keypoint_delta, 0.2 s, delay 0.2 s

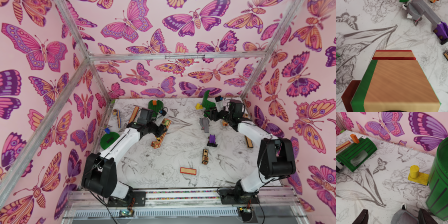R 257 705 572, -59 43 68, 79 17 58, 57. L -31 726 450, 60 69 39, 69 -20 -70, 31. Camera 888, -1 78 62, 100 1 0

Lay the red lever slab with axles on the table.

R529515519535538522562537492 L479523503438544504476532455
